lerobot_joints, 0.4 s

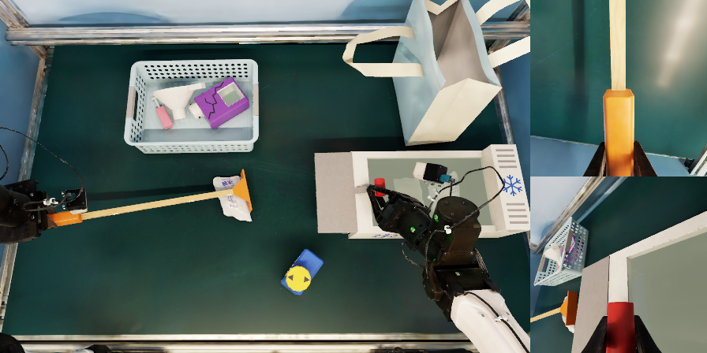R joints 4 74 25 15 -24 35, 342 -220 106, 74 44 -50, 0 -75 -66, 20. L joints 26 100 82 -73 5 103, 287 427 126, 2 -8 -100, -98 -21 0, 22. Camera 150 -1 853, 29 1 -96, 0 -100 -1
{"right_j1.pos": 3.8, "right_j2.pos": 73.7, "right_j3.pos": 25.0, "right_j4.pos": 15.4, "right_j5.pos": -24.4, "right_j6.pos": 35.4, "right_grip.pos": 22, "left_j1.pos": 26.1, "left_j2.pos": 99.9, "left_j3.pos": 82.0, "left_j4.pos": -72.9, "left_j5.pos": 5.1, "left_j6.pos": 102.8, "left_grip.pos": 24}

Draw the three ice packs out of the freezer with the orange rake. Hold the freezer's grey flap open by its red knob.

{"right_j1.pos": 2.4, "right_j2.pos": 73.4, "right_j3.pos": 24.6, "right_j4.pos": 17.3, "right_j5.pos": -24.3, "right_j6.pos": 37.4, "right_grip.pos": 0, "left_j1.pos": 27.4, "left_j2.pos": 98.0, "left_j3.pos": 82.4, "left_j4.pos": -75.4, "left_j5.pos": 2.3, "left_j6.pos": 103.4, "left_grip.pos": 0}
